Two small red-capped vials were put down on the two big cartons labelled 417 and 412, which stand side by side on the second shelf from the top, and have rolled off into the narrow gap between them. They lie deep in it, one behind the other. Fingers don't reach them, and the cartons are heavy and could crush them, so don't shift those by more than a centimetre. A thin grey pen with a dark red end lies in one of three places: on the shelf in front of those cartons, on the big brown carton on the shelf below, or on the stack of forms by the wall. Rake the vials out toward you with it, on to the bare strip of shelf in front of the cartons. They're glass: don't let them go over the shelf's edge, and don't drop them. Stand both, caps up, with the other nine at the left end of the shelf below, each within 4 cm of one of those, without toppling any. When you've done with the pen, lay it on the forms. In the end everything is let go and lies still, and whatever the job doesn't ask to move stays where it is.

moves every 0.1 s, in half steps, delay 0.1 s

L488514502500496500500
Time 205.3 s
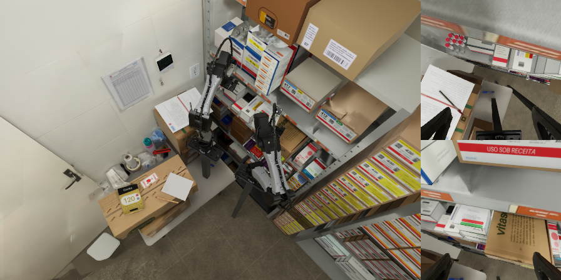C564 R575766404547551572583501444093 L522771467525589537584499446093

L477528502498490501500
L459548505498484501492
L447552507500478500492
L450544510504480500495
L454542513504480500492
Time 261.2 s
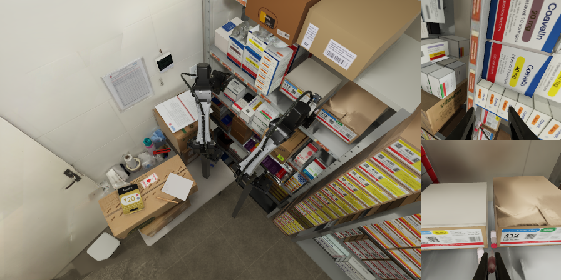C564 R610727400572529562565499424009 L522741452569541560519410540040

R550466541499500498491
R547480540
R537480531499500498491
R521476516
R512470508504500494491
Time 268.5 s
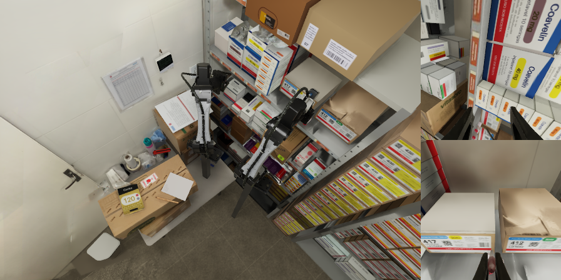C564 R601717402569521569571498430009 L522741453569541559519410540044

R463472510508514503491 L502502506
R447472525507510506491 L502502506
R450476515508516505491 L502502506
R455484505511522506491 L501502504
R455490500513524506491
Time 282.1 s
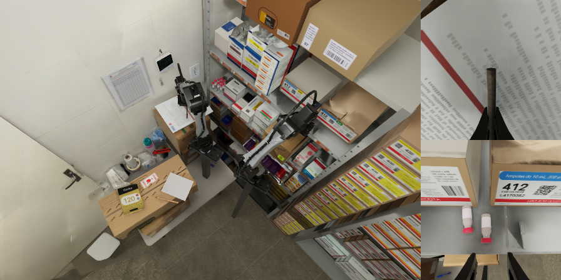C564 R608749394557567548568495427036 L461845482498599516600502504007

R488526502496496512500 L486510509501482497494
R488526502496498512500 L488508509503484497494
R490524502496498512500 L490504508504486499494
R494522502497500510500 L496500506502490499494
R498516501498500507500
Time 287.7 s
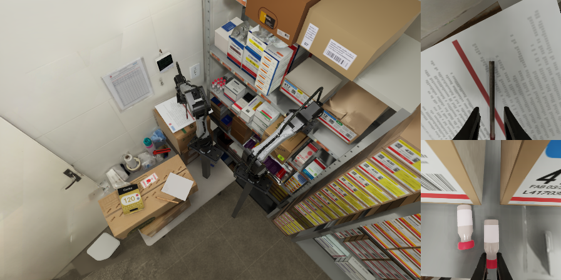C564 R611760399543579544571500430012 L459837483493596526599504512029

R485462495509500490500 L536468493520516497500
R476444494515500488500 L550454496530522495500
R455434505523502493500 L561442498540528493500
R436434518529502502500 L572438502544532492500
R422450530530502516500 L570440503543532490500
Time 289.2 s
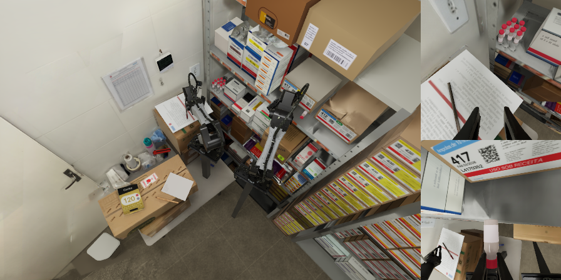C564 R577748413516574566567541438013 L484813475517568571597501476029

R443510541510512537500 L552452495531528492500
R444508549509512539500 L554448494533528492505
R444510556509514539500 L553444493536530493505
R449508556508510538500 L550450491531528492500
R445508562507508540500 L556444489536530493500
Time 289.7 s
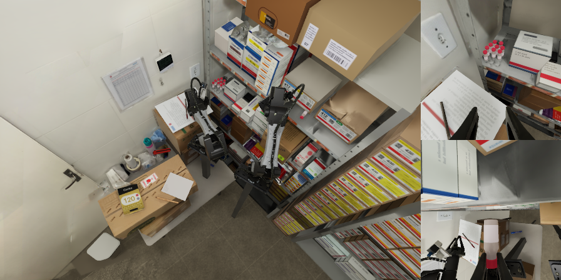C564 R563752420499576565554555436013 L493804472530551580592505462034

R440506568506508543500 L559438486538532492500
R449502556505506535500 L551450489531528492500
R457502549503506531500 L554442486535530491500
R465498541504506526500 L559438482539532491500
R474496532506504521500 L567434474541536491500
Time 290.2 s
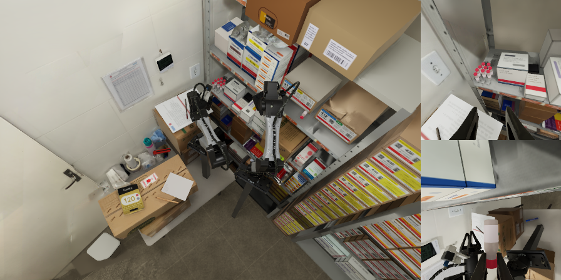C564 R556755428489576564541562434013 L500796469542535584587512452034

R481494524506502515500 L570426471545538489500
R489494517505502509500 L572420470547538488500
R492492512507500506500 L571426466545538489500
R494494511506500504500 L572424464546538491500
R494494511506500504500 L569420461548536490500
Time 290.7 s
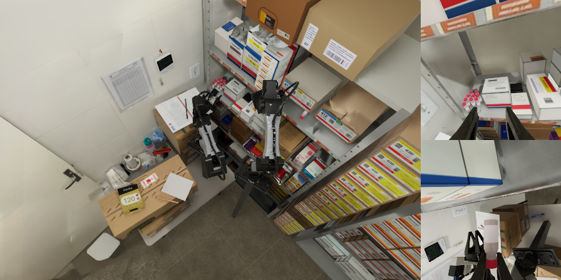C564 R555755430485575565537565433013 L513785462561510579575524439034

R495494508 L570422458548534490500
R496496506 L568424455550532490500
R497496503 L568424453550530490500
L564426454550528490500
L539440472537516490500
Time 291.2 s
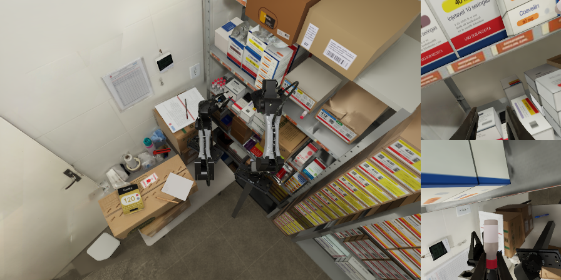C564 R554754432484573566536567435013 L529774452581486558558541429034

L537444473537512490505
L541450473537514490505
L538460477529512491500
L540460476531512492500
L539458474535510491500
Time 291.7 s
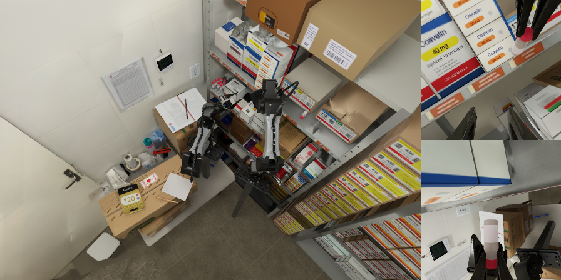C564 R554754432484573566536567435013 L538767445587473542550552431038

L539462474531510492500
L534466478529508491500
L527468481527504492500
L524470484524504491500
L522472485521502492500
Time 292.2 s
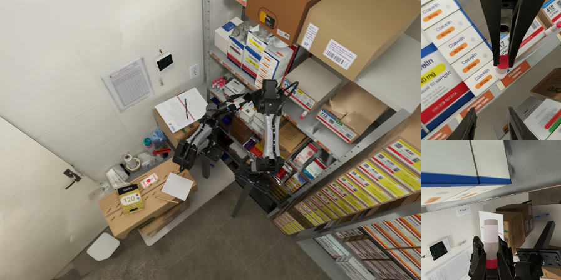C564 R554754432484573566536567435013 L547764439590465527544561434038

L515474490519500493500
L507476495514498492500
L506478498512498493500
L510480498510500494500
L513480495509502496500
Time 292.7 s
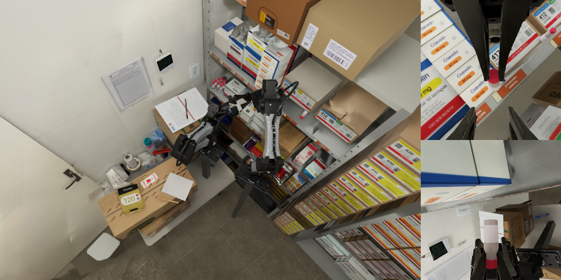C564 R554754432484573566536567435013 L550762437590462523544565438038

L513480495509502496500
L510476494510502494500
L507476497509500495500
L503476501506500493500
L499474503504498494500
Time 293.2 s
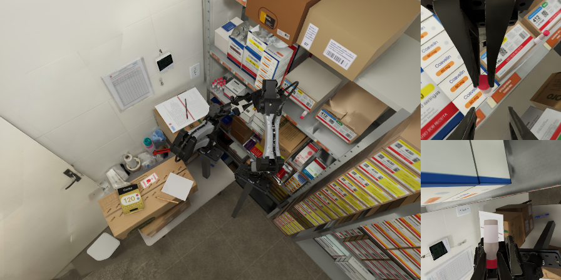C564 R554754432484573566536567435013 L552763435590462519542567439038

L499476503504498494500
L500478504502498495500
L500478504502498495500
L501480502
L501488502
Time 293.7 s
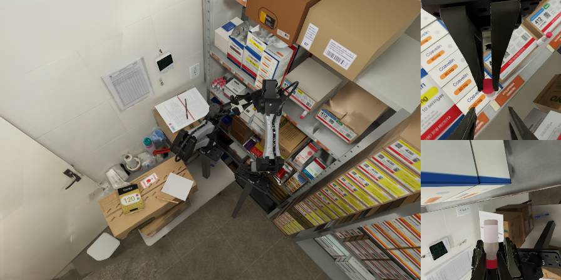C564 R554754432484573566536567435013 L552761435590460519543568440038

L501496502
hold
hold
hold
hold
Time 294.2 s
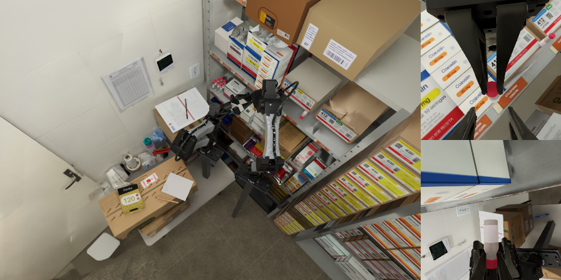C564 R554754432484573566536567435013 L552760436589459519544567441038

L507498502498502501500
L512498504499504503500
L524496506495506504500
L528498506495508504500
L527498503495508504500
L523500504495506504495
L520498501497506503495
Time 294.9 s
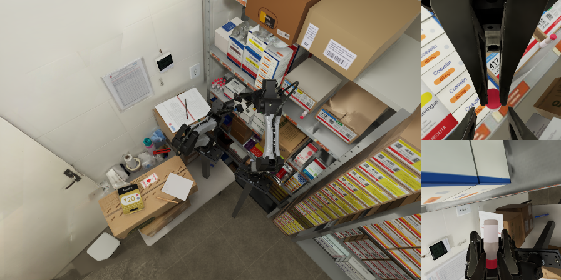C564 R554754432484573566536567435013 L557759437591462517540567437037

L518496502497506503495
L518498502497506503500
L515500501497506503500
L515504499497506503500
L509504496
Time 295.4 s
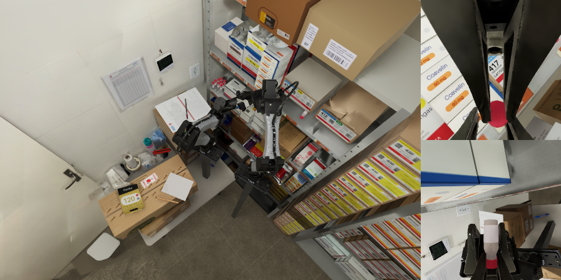C564 R554754432484573566536567435013 L560758439591463516538566435032

L507504495
L502500493500502500495
L502502495500502500495
L500502496500502500492
L500502496500502500492
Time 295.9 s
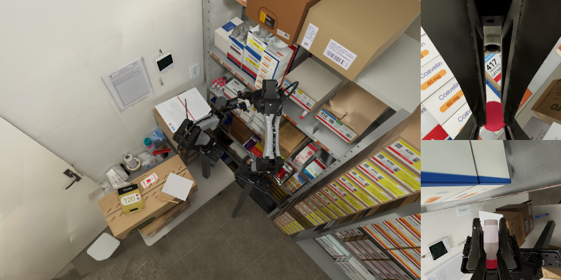C564 R554754432484573566536567435013 L561758439592463515537566435027

L501502497500502500492
L501504497498502501492
L501504497498502501492
L501504497499502503493
L500504500501500502494
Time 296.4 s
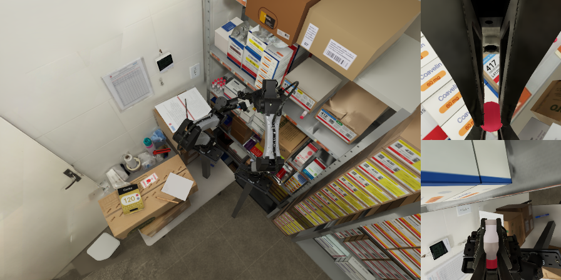C564 R554754432484573566536567435013 L561758438592463514537566435014

L500504500501500502495
L500504500501500502495
L500504500501500502506
hold
L501504497
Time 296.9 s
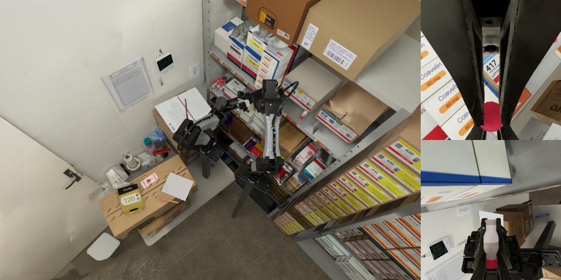C564 R554754432484573566536567435013 L561758438592463514537566434013

L501504497
hold
hold
hold
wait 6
R500502500500500500514
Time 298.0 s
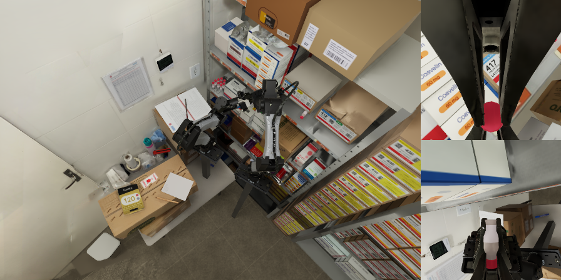C564 R554754432484573566536567435013 L561758438592463514537566434013

R500502500500500500509
R502496495503500501516 L489504500499498498500
R503488490504502500509 L480506499497496497500
R513476478509502496509 L464514505497490497500
R523468465512502493500 L450518515495484498500
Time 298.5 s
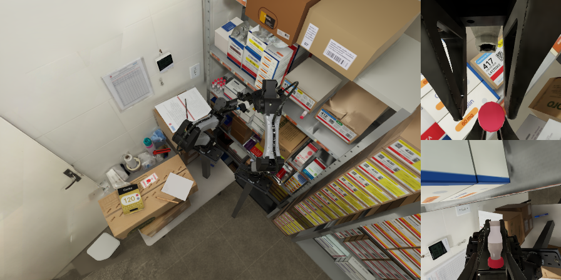C564 R554754431484573566536567435033 L559760437592464515536567436013

R539468455511500483500 L445532536486480503500
R552474450506500476500 L448542550478480509500
R544482459502498478500 L462538547475484507500
R548490462498494473500 L469542546471488509500
R552496463494492468500 L469550553468488510500
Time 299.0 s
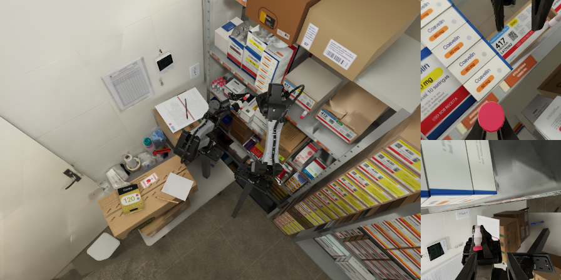C564 R560751425491572569541566437035 L549765444590467530544566440014

R556496461493492466500 L467552558468486510500
R556494461492492462500 L467556558465484509500
R560496460489492461500 L469562559462486508500
R560498462489494461500 L467562558464484507500
R563498463489494461500 L465564560464484507500
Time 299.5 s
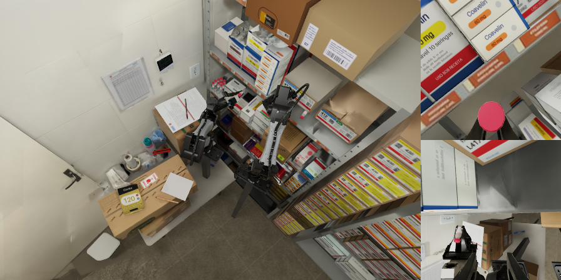C564 R571751419503575566554554436035 L542774456587481545547559435014

R563500463488492462500 L465562559466482507500
R560496462489492461500 L466560556468482506500
R560494462489492459500 L464558557470482505500
R560494462489492459500 L463554559474480504500
R560492462489494459500 L461550560475480503500
